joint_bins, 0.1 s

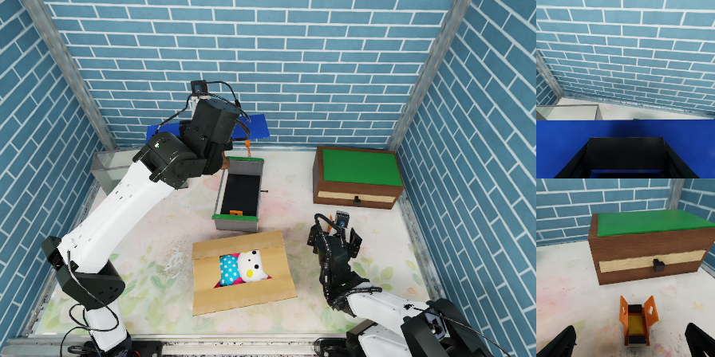R joints 28 64 11 32 41 15, 308 -266 118, 93 -25 -29, -26 -97 -1, 94. L joints -47 106 132 -58 -52 -27, 400 79 429, 93 16 -34, 17 -98 1, 56. Camera -132 -48 875, 64 -2 -77, -1 -100 2

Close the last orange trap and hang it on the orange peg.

127 129 126 130 127 129 255 128 128 128 128 128 128 39
